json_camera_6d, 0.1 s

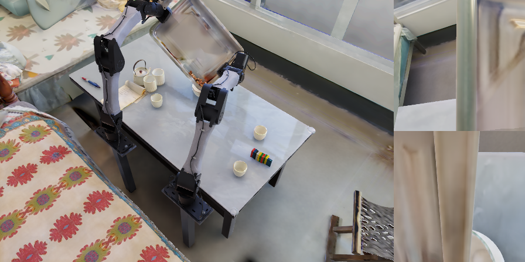R 121 -280 1477, -29 -25 92, 64 67 38, 10. L -129 -559 1429, 47 -24 85, 66 74 -16, 10. Camera 1106, 0 -64 -77
{"right": {"position": [0.121, -0.280, 1.477], "rotation": [0.711, -0.703, 0.034, 0.640, 0.665, 0.385], "gripper": 0.010}, "left": {"position": [-0.129, -0.559, 1.429], "rotation": [0.593, -0.632, -0.499, 0.657, 0.738, -0.155], "gripper": 0.010}}

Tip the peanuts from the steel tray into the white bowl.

{"right": {"position": [0.133, -0.317, 1.485], "rotation": [0.729, -0.678, -0.092, 0.638, 0.624, 0.452], "gripper": 0.000}, "left": {"position": [-0.120, -0.592, 1.407], "rotation": [0.581, -0.536, -0.613, 0.637, 0.768, -0.068], "gripper": 0.000}}
